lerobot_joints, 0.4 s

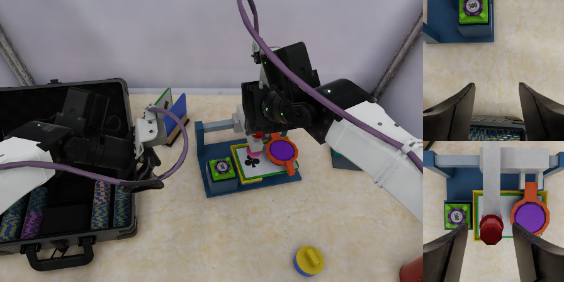R joints 28 100 96 -40 12 11, 429 -115 235, 70 15 -70, 20 -98 -1, 51. L joints -16 91 72 -36 46 48, 336 104 179, 17 -80 -57, -98 -20 0, 51. Camera 8 5 719, 61 -2 -79, -1 -100 2
{"right_j1.pos": 27.9, "right_j2.pos": 100.1, "right_j3.pos": 96.0, "right_j4.pos": -40.0, "right_j5.pos": 11.9, "right_j6.pos": 11.2, "right_grip.pos": 59, "left_j1.pos": -15.7, "left_j2.pos": 90.9, "left_j3.pos": 71.7, "left_j4.pos": -36.4, "left_j5.pos": 46.4, "left_j6.pos": 47.9, "left_grip.pos": 59}

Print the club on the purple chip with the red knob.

{"right_j1.pos": 27.8, "right_j2.pos": 100.6, "right_j3.pos": 94.5, "right_j4.pos": -38.7, "right_j5.pos": 11.8, "right_j6.pos": 11.0, "right_grip.pos": 58, "left_j1.pos": -15.7, "left_j2.pos": 90.9, "left_j3.pos": 71.7, "left_j4.pos": -36.4, "left_j5.pos": 46.4, "left_j6.pos": 47.9, "left_grip.pos": 59}
